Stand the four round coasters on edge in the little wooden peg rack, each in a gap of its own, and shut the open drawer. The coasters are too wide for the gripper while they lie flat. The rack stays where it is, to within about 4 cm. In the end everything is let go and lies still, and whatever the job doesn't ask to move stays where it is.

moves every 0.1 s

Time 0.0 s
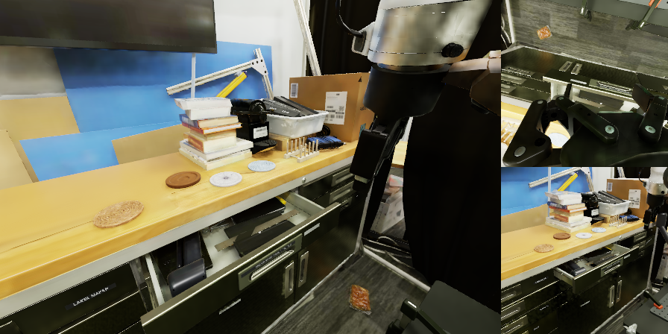C522 R548538323504597522430519431088e627468220

R501514506500501501460
R502528511499502503460
R502541517499503504460
R503538516499503504460
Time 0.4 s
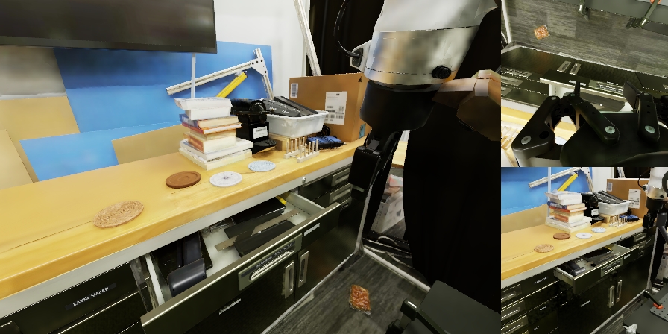C522 R548544325502598521429517431062e625466221

R504540518499504504460
R504541520499504504460
R504545522500504504460
R504537519500503503462
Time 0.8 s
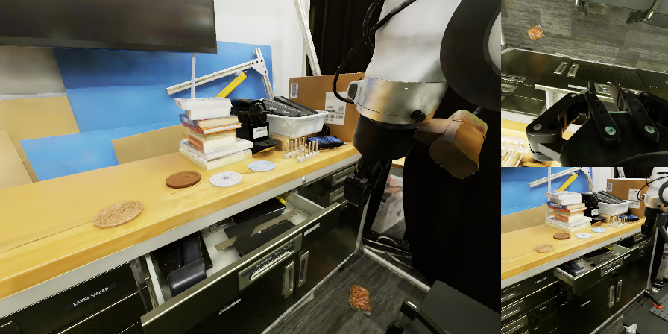C522 R548555329499598520426513433024e621462225

R505539519500503503471
R505540520500503504481
R505545522500503504490
R506538519499502503500
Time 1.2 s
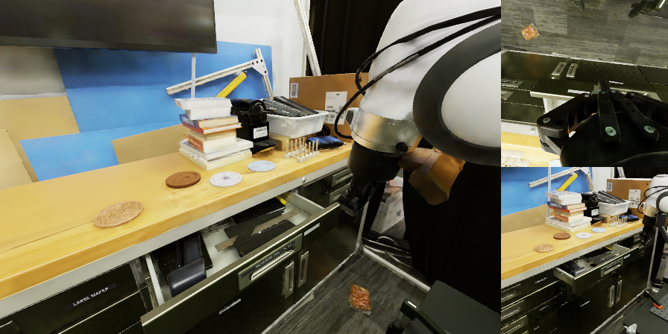C522 R549566334495598519424509436000e615456233

R506540519499502502500
R505541521499502503500
R506545523500502503500
R506539518
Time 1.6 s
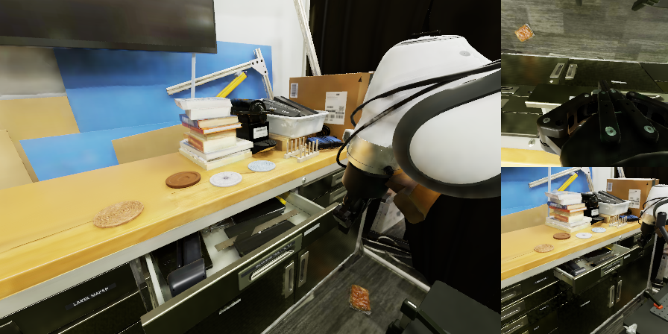C522 R549577339493598518421505439000e607450245

R506540519499501502500
R504541522499501503500
R503543525499501504500
R498543531499501503500
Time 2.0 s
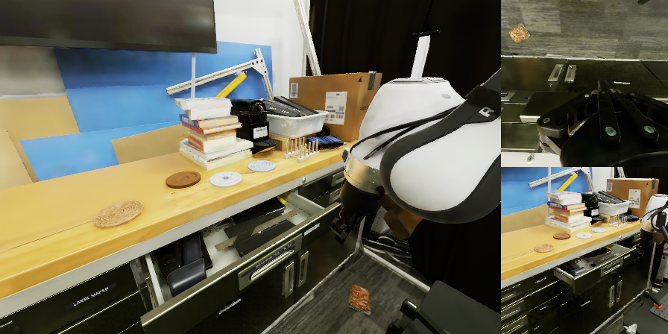C522 R550588343490598517420502441000e598447260

R492541536499501502500
R489532531
R482525535
R477520538501500501500
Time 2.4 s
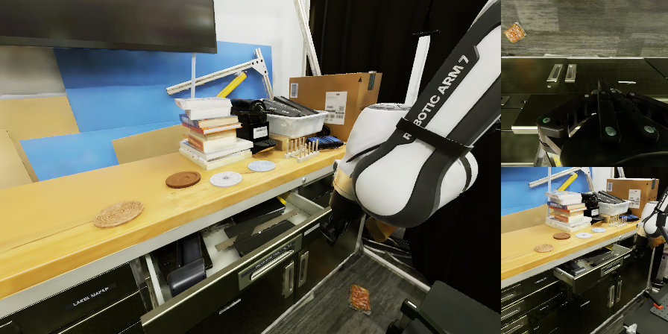C522 R547596351489598516419500442000e589447277

R480513532
R478510535503499502500
R477509538504499502500
R481506532504499502500
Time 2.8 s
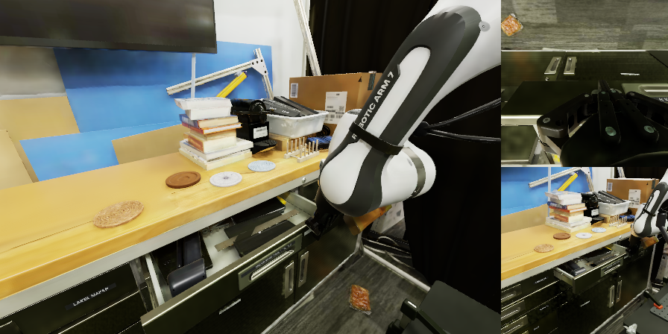C522 R542599360487598518418500442000e582450286

R477505534505499503500
R473504537508499505500
R476500535508499505500
R473499542509499505500
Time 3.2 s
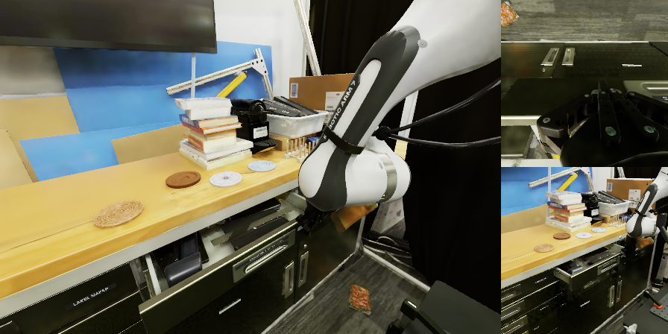C522 R536600367484596521419499442000e577453291

R470499546510499506500
R476498539509499505500
R473498542510499506500
R471498545510500506500
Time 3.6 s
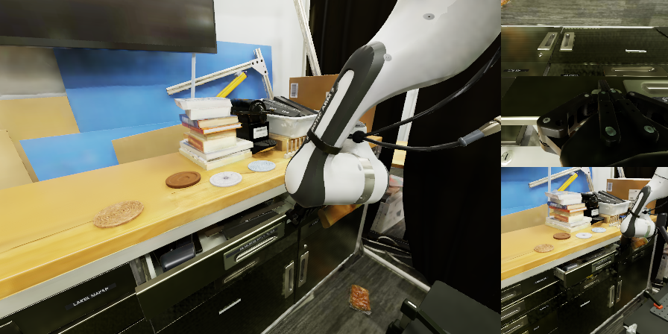C522 R530600376479594528419499441000e575456298

R477498538509500505500
R475497539509500506500
R476497538509500506500
R477497537509500505500
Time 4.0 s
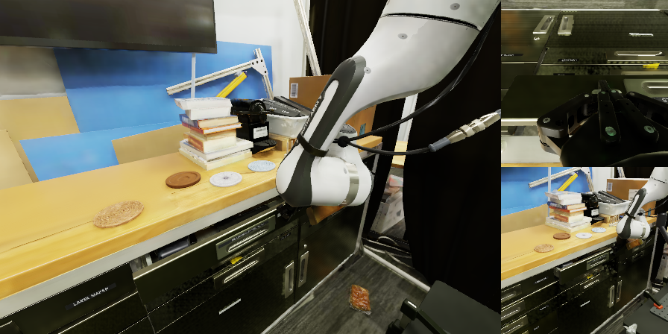C522 R524601384475591533419499442000e575459304

R482497530507499504500
R484497528507499503500
R486497525506499503500
R487496523506499503500
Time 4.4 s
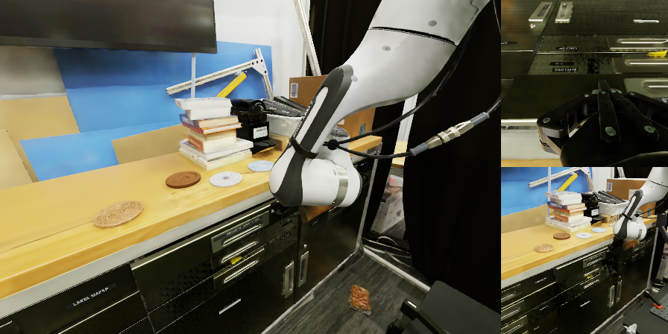C522 R520601389473589537418499442000e574462308

R488496522506498503500
R489496521506498502500
R490496520506498502500
R490496519506499502500
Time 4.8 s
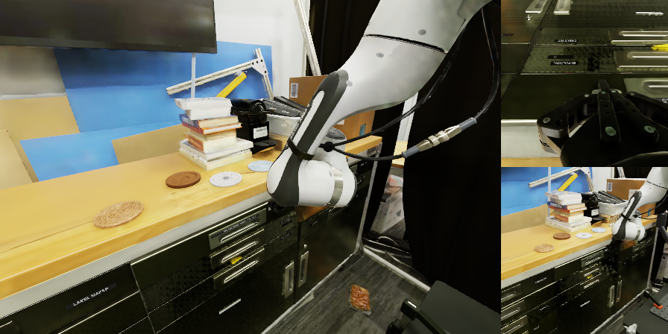C522 R518601392471587539418499442000e574464311

R490496519506499502500
R492496517505499502500
R494496514504499502500
R495496512504499501500
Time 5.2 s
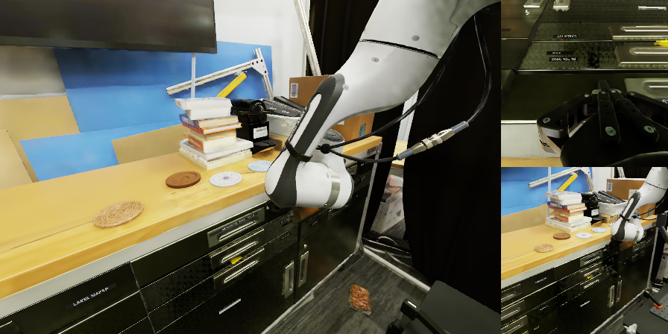C522 R516601394470587540418499442000e573465312

R495495512504499501500
R495495511504499501500
R495495511504499501500
R495495511504499501500
R495495511504499501500
R495495511504499501500
R495494511504499501500
R495494511503498501500
R495494511503498501500
R495494511503499501500
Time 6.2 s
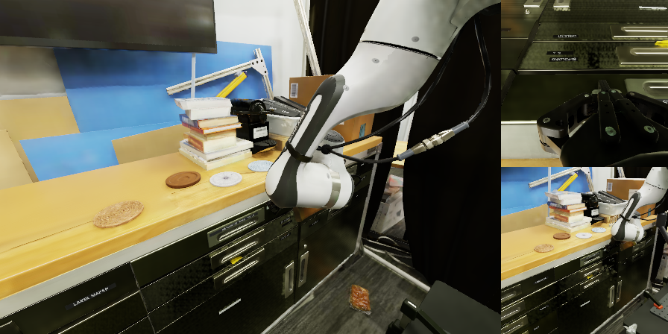C522 R517601394470586540419499442000e574465313

R495494511503499501500
R495494511503499501500
R503487501503499501500
R511479490503499501500
R518473480503499501500
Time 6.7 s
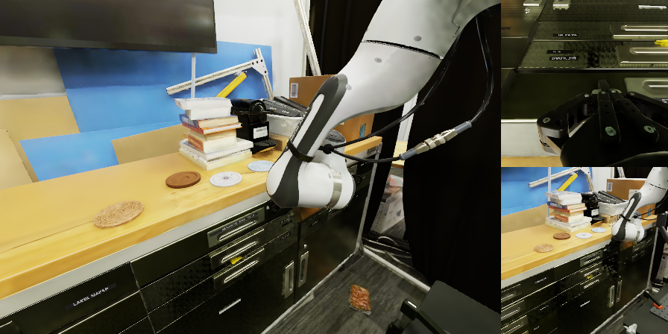C522 R517600394469586541419499442000e575464312

R524456475501499499540
R529444469499500498540
R527429474496500496540
R525420478494500494540
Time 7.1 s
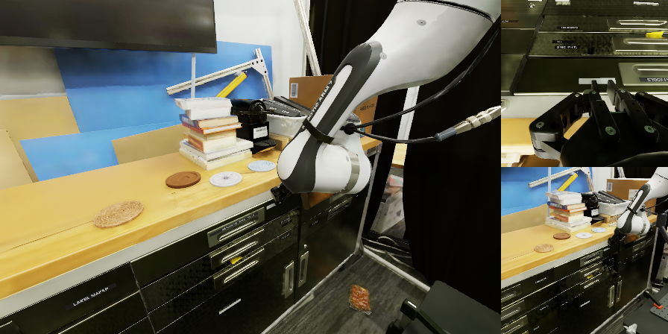C522 R519586391467585541420498440025e581457302

R523420487493501492539
R519423493493502492531
R510436502493502493522
R502449512494502494513
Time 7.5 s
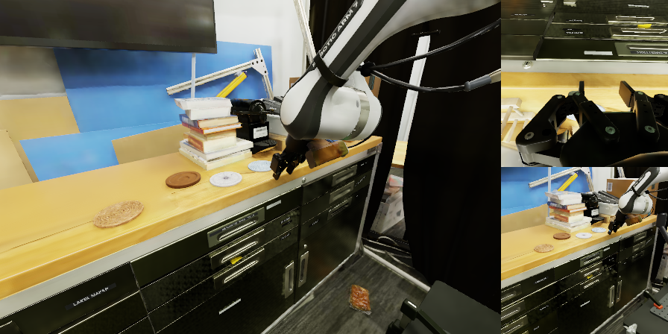C522 R522564393472589536420500440058e583449283

R495467523494502495500
R490482531494502496500
R491493528495502497500
R486503532495502498500
